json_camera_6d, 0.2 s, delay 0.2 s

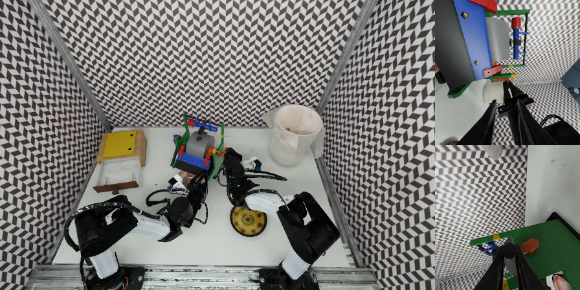R 53 29 880, -5 -61 79, -8 79 60, 17. L -49 115 817, 33 -76 55, 1 -58 -81, 34. Camera 887, -1 -63 -78
{"right": {"position": [0.053, 0.029, 0.880], "rotation": [0.996, 0.035, 0.084, -0.079, 0.793, 0.604], "gripper": 0.017}, "left": {"position": [-0.049, 0.115, 0.817], "rotation": [-0.943, -0.279, 0.184, 0.014, -0.582, -0.813], "gripper": 0.034}}

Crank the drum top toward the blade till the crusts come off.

{"right": {"position": [0.047, 0.056, 0.884], "rotation": [0.996, 0.011, 0.092, -0.061, 0.821, 0.567], "gripper": 0.001}, "left": {"position": [-0.049, 0.115, 0.817], "rotation": [-0.943, -0.279, 0.183, 0.014, -0.581, -0.814], "gripper": 0.034}}
